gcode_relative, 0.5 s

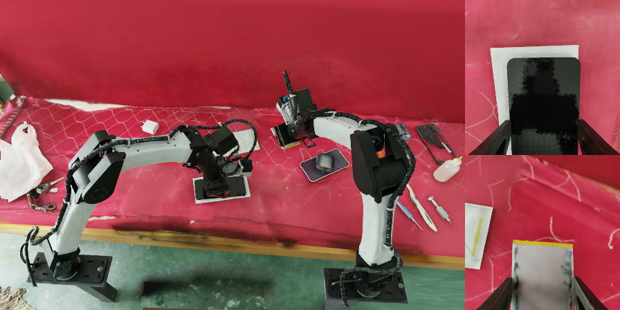R 463 -201 46, 45 23 -86, 45 -89 0, 62. L 268 -2 28, 2 -29 -96, -99 -17 3, 69. Camera -225 -58 935, 56 3 -83, 5 -100 0

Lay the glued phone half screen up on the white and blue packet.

T1 G91 G1 X-0.4 Y-0.2 Z-5.4 A0.1 B0.1 C0.0 S81.8
T2 G91 G1 X0.4 Y0.5 Z-1.4 A0.1 B-0.1 C0.1 S87.7
